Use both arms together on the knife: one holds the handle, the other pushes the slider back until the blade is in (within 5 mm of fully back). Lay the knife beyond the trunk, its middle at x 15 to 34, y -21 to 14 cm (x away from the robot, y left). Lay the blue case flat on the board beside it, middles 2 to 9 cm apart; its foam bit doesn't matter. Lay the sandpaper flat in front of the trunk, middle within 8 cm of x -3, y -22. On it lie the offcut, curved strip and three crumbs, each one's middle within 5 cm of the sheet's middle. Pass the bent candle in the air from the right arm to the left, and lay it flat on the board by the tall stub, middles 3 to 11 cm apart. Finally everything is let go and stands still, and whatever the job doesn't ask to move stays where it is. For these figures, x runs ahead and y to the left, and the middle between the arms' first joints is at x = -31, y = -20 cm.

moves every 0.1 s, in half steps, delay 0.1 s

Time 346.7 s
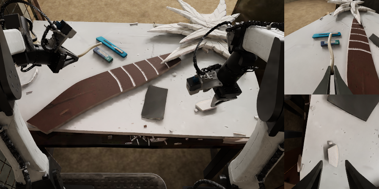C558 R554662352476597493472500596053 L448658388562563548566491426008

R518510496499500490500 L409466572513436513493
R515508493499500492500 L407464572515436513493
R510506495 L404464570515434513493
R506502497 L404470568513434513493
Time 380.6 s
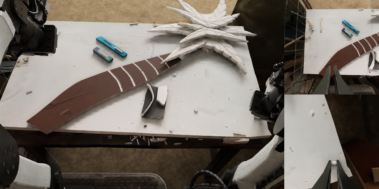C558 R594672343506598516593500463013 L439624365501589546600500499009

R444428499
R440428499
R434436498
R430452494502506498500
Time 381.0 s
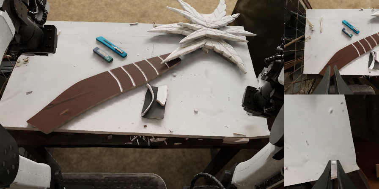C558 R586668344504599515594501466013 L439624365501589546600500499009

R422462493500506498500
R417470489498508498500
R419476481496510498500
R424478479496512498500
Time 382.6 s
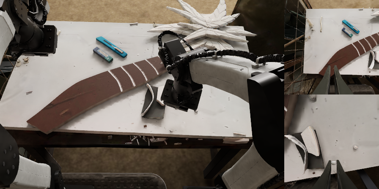C558 R528666346503599516595502468013 L439625365501589546600500499009

R466474499499512494500
R480482500499512494500
R486488499499510494500
R480490498499506494500
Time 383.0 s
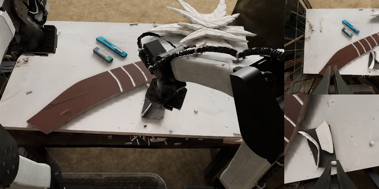C558 R519666347503599515594502465013 L439625365501589546600500499009

R488484501501504494500
R498486504503504494500
R505488507503504494500
R507492507502504496500
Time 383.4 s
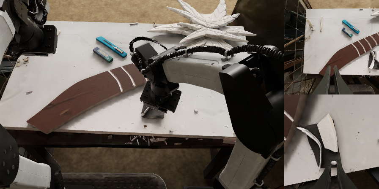C558 R516668346504599514593501465013 L439625365501589546600500499009

R505490507
R505486507
R505484507
R508484505
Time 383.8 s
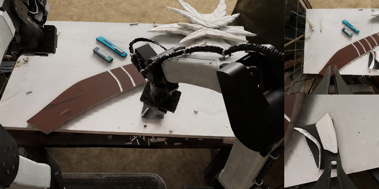C558 R516669346505599513593500464013 L439625365501589546600500499009

R508484505
R506484505
R503490506
R504498504
R502500502
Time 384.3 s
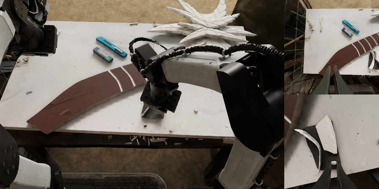C558 R517669346506599514593500463013 L439625365501589546600500499009

R502506502
R502510502
R502510500
R502510500
R504510498
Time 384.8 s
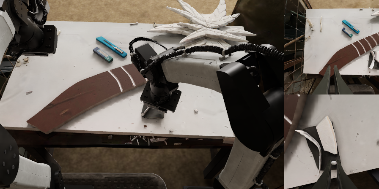C558 R517669347506599515593500463013 L439625365501589546600500499009

R504510498
R504510498
R504510498
R504510496
R504508496
R504506496
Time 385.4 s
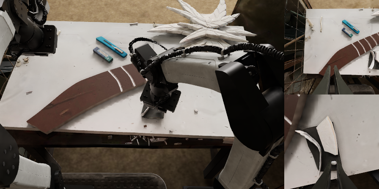C558 R517670347506599515593500463013 L439624365501589546600500499009

R502504498
hold
hold
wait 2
R500500498500500498514
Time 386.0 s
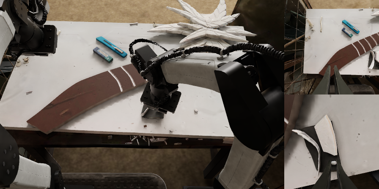C558 R517670346506599514593499463013 L439624365501589546600500499009

R500500498500500498509
hold
hold
hold
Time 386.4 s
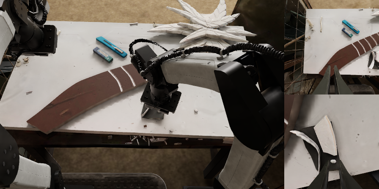C558 R517670347507599515593499463023 L439624365501589546600500499009

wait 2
R504476498500494500500
R510452499500490500500
R526446502500474502500
R540442504502460502500
R549446508504450504500
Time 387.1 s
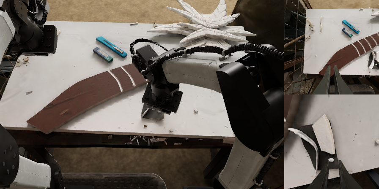C558 R519669346508599514595497468023 L439624365501589546600500499009

R552462501500444504500
R551480490496440504500
R549486490496436504500
R545482494499436506500
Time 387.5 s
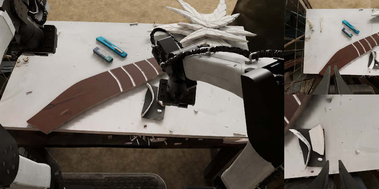C558 R529665347505599515599497488023 L439624365501589546600500499009

R540478500501434508500
R538476503503434508500
R538478505503434510500
R520480502505448510500
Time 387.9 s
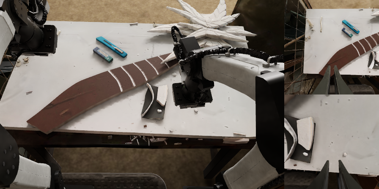C558 R538665347502599513599496514023 L439624365501589546600500499009

R516482501505452510500
R512482503507454511500
R516480505507458511500
R511480507507466511500
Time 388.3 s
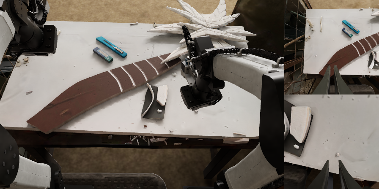C558 R543666346499599511594498533023 L439624365501589546600500499009

R501484506509470511500
R497488506507476511500
R497492506507478511500
R499494510509482511500
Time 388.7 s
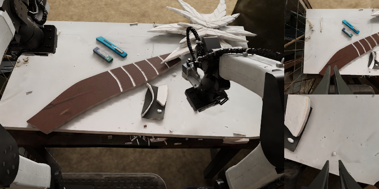C558 R546666346497599510590498543023 L439624365501589546600500499009

R499498510509482511500
R497496512509484511500
R495492514509488511500
R491488515509490511500
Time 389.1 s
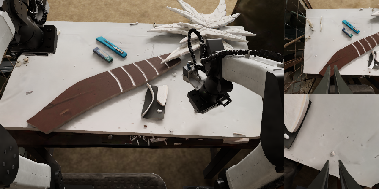C558 R548668345496599510588499548023 L439624365501589546600500499009

R491488513509492511500
R489488511507494511500
R491488511507496509500
R491490509507496509500
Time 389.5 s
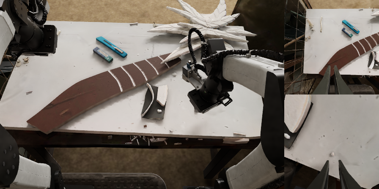C558 R547668346494599510587500550023 L439624365501589546600500499009

R493490507507498507500
R495490506506498505500
R498492504
R500494502
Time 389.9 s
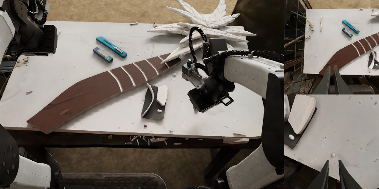C558 R546667347491599513586501551023 L439624365501589546600500499009

hold
hold
hold
hold
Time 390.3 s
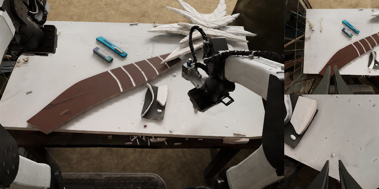C558 R546666347491599513586501552023 L439624365501589546600500499009

hold
R500506504
R499514506
R499522506
R500528502
R500532498
R501534494
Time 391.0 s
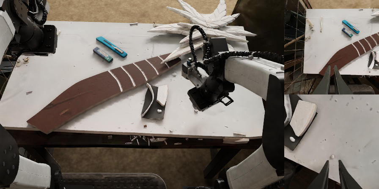C558 R546667348490598516586500552023 L439624365501589546600500499009

R501536494494500497500
R501534492494500497500
R501532492494500497500
R501530494494500497500
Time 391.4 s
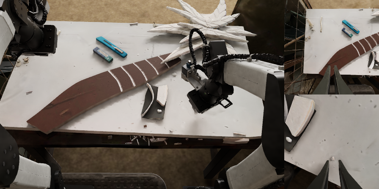C558 R546669348490598516586500552023 L439624365501589546600500499009

R501528494492500497500
R501528494492500497500
R501528492492500497500
R501526492494500497500
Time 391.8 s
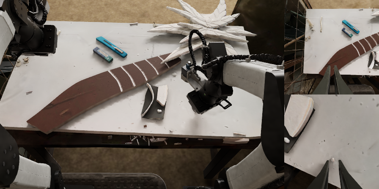C558 R546670348490598516586500552023 L439624365501589546600500499009

R501524492492500497500
R501522492492500497500
R503520492492500497500
R501520492492500497500
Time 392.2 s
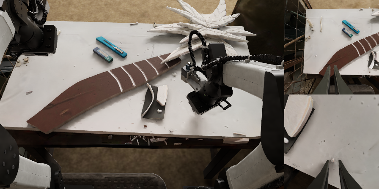C558 R546671348490598516586500552023 L439624365501589546600500499009

R501516494
R500510496
R502504498
R502504498
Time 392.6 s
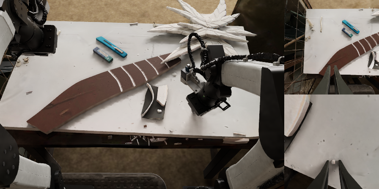C558 R546673347491599514586501552023 L439624365501589546600500499009

R502504498
R502504498
R502504498
R502504498
R500504498
R500504498
R502504498
R502504498
R502504498500500500495
R500504498500500500495
R500504498500500500492
R498504498498500500492
R498504496498500502493
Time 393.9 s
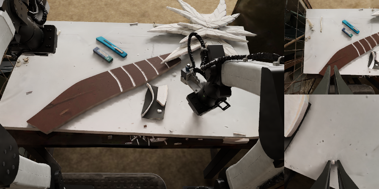C558 R546673348491599514586500552015 L439624365501589546600500499009

R501504494498500500495
R501504494498500500495
R501504494498500500495
R501504494498500500495
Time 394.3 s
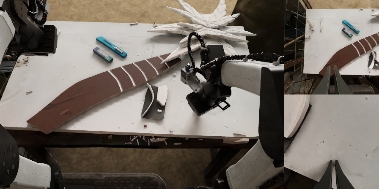C558 R546673348491599514586500552008 L439624365501589546600500499009

R501504494498500500495
R501504494498500500506
R501482494
R501458494
R475440492498490500500
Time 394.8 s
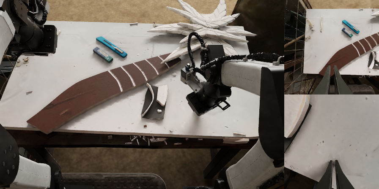C558 R546673348491599514586501552008 L439624365501589546600500499009

R450420494498480500500
R424422501504468500500
R412434500506462503500
R434452494504472502500
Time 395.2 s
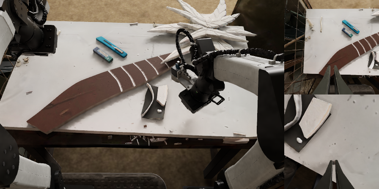C558 R538668347490599511579501561008 L439624365501589546600500499009

R434460494504472502500
R426462499504468502500
R434464502504470502500
R428470502502468502500
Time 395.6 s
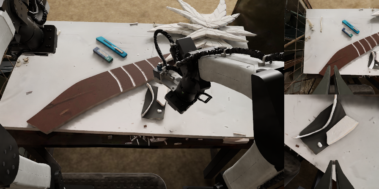C558 R527666346488599510569501572008 L439624365501589546600500499009

R432472500502468502500
R434472498502470502500
R442478499502472502500
R452484502502478502500
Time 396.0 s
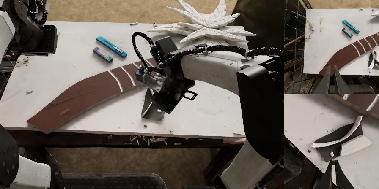C558 R518666345487599509557500582008 L439624365501589546600500499009

R458486502502480502500
R467490505502486504500
R475488510504490504500
R481486512505494507500
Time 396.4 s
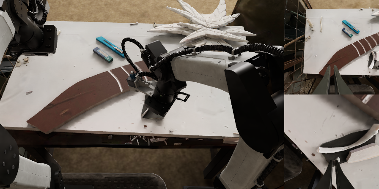C558 R514669344489599505551502586008 L439624365501589546600500499009

R479482514507494507500
R479478514507494507500
R481478512507494507500
R483478511505494507500
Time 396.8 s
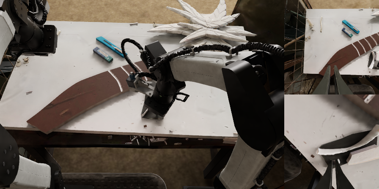C558 R514670344489599505551502586008 L439624365501589546600500499009

R483478511505494507500
R483478511505494507500
R483484511505496507500
R485492509505496507500
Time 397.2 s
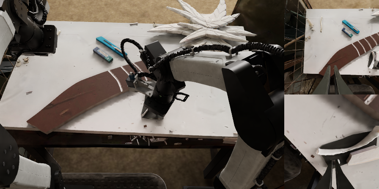C558 R514670344488599505550501587008 L439624365501589546600500499009

R487496509504498504500
R490502505
R492506503
R494506503
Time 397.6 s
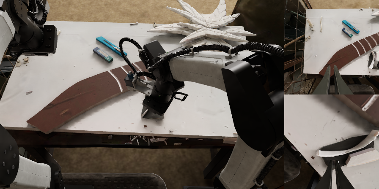C558 R512669345487599507549500587008 L439624365501589546600500499009

R496506500
R498504500
R498504498
R498504498
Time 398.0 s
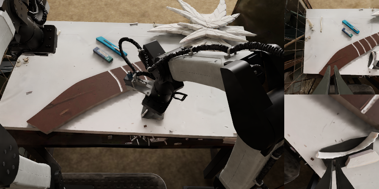C558 R512670346487599508549500587008 L439624365501589546600500499009

R498504496
R498504496
R498504496
R500504496
R500502496
R500502496
R502502496
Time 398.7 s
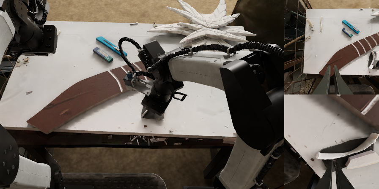C558 R512670346486599507549500587008 L439624365501589546600500499009

R502502496
R502502496500500500514
R502502498500500500509
hold
hold
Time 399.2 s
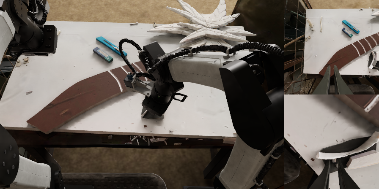C558 R512671345486599507549501587018 L439624365501589546600500499009

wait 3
R502476498
R505454494500502500500
R523448472500512500500
R538442453502520502500
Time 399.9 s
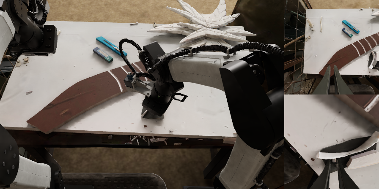C558 R512670345486599507549501587017 L439624365501589546600500499009

R545450446502524502500
R554472436496526498500
R551490442494528495500
R549496448494526495500
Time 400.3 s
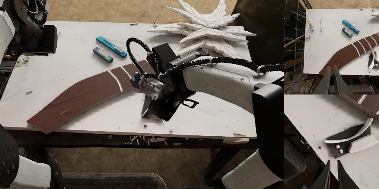C558 R516664338484598511555500584017 L439624365501589546600500499009

R544494458496524496500
R539490469498522496500
R532490479498518496500
R529496485499516494500
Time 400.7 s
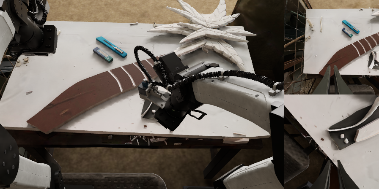C558 R520664332484598510560501580017 L439624365501589546600500499009

R529502487499516494500
R529506487499516494500
R527506488500516496500
R525504492502514496500
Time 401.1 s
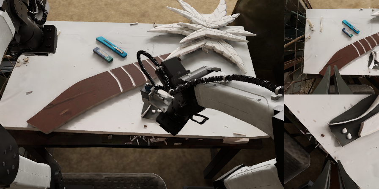C558 R522666329485599508563503578017 L439624365501589546600500499009

R522500498504514496500
R518494506506512499500
R513490513508512499500
R513488515508510499500
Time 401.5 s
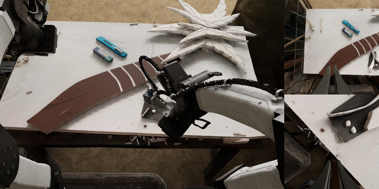C558 R523668326487599506564504577017 L439624365501589546600500499009

R513490513508510499500
R513490513508510499500
R509492511506508499500
R505494507504506498500
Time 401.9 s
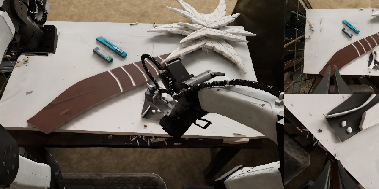C558 R524667327487599509566502575017 L439624365501589546600500499009

R504498504
hold
hold
hold
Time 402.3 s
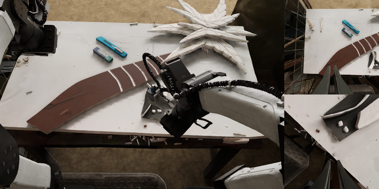C558 R525666328488599510568501574017 L439624365501589546600500499009

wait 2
R499506508500496500500
R501514516500492500500
R501522514500490500500
R499528508498490500500
R498530500496490500500
